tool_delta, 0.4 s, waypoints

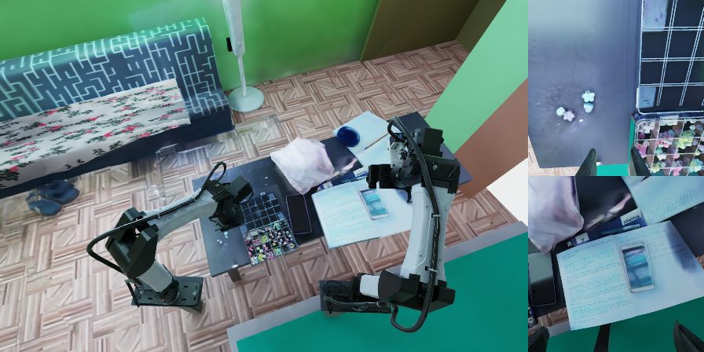R 341 683 410, 0 88 47, 100 0 -1, 92. L -123 911 357, 4 100 3, 94 -5 33, 23. Camera 993, -1 85 52, 100 1 0

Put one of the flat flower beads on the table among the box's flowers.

R500500500 L513473533503500512501
